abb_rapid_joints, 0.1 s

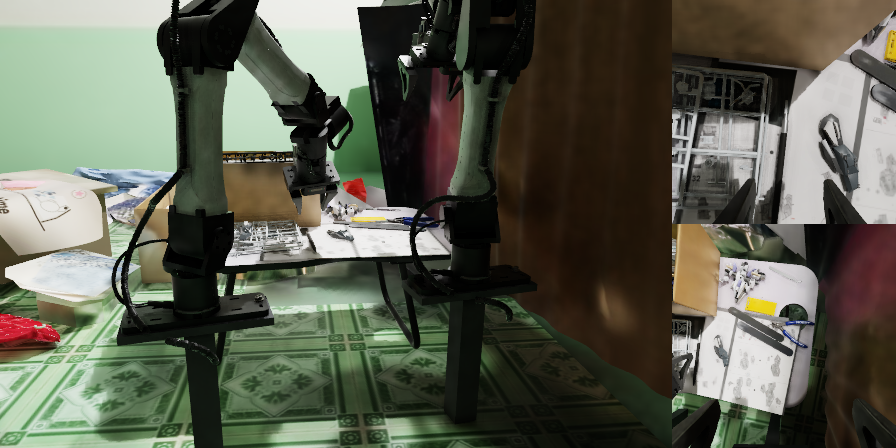R joints -14 78 98 -83 -7 -12, 281 -269 302, 49 1 -87, -1 -100 -1, 94. L joints -46 95 62 -32 -17 -43, 296 -19 79, 49 -9 -87, -1 -100 9, 47. Camera -696 211 315, 93 -27 -26, -28 -96 -1
T_ROB_R: MoveAbsJ [-13.7,77.7,98.5,-82.7,-7.1,-11.6], vmax, fine, tool0;
T_ROB_R: g_MoveTo 94.0;
T_ROB_L: MoveAbsJ [-46.4,95.0,61.6,-32.1,-17.0,-43.3], vmax, fine, tool0;
T_ROB_L: g_MoveTo 46.6;

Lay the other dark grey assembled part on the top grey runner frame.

T_ROB_L: MoveAbsJ [-52.0,104.0,72.4,-39.5,-25.7,-61.4], vmax, fine, tool0;
T_ROB_L: g_MoveTo 54.3;
